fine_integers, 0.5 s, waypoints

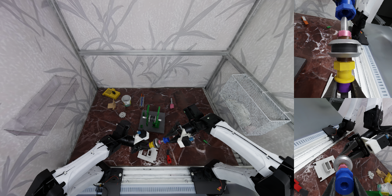R 137 -56 238, -30 87 -40, 68 49 55, 29. L 127 50 156, -12 -92 -38, -98 5 20, 22. Camera -51 61 800, 64 -1 -77, -1 -100 0
13732,-5601,23758,-6449,-20981,-11647,2873,12730,4983,15625,15091,-13849,7863,2176

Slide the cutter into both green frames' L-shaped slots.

13679,-5501,23210,-6533,-21014,-11557,1760,12736,5005,15619,15092,-13849,7863,1086
